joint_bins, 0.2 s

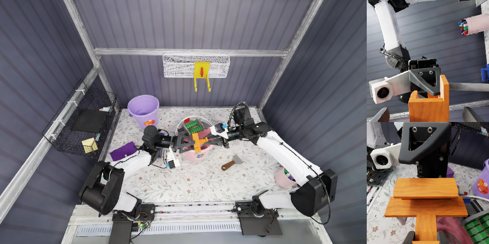R joints 23 77 70 -43 -60 -58, 235 -49 298, -3 93 -37, 97 11 20, 22. L joints -27 81 39 54 75 93, 212 21 298, -20 -98 7, 24 -11 -97, 74. Camera -141 71 878, 64 -2 -76, -2 -100 1

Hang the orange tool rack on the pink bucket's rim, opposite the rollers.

128 128 128 128 128 128 0 124 129 130 123 124 131 205
